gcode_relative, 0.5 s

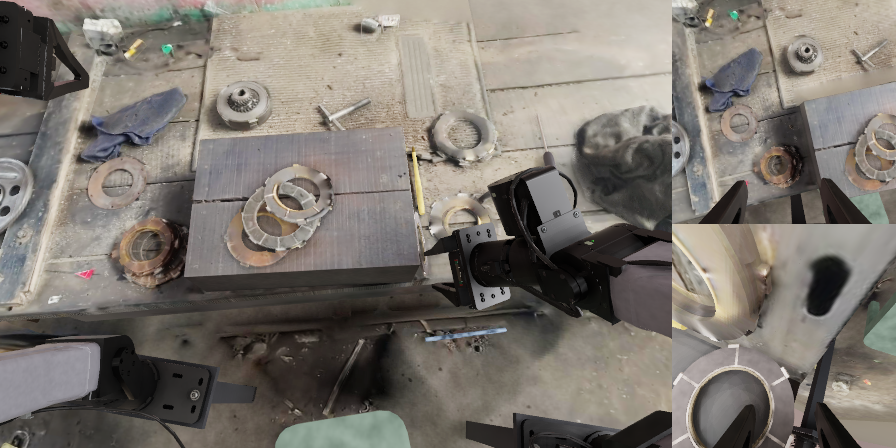R 216 -92 41, 15 54 -83, -88 -32 -36, 46. L 276 343 316, 48 0 -88, -2 -100 -1, 53. Camera 24 2 597, 40 11 -91, 14 -99 -5

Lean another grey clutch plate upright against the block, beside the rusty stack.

T1 G91 G1 X2.4 Y-12.7 Z16.6 A0.6 B-0.7 C-0.4 S45.8
T2 G91 G1 X5.7 Y-52.4 Z-31.8 A0.9 B-0.5 C8.4 S37.4
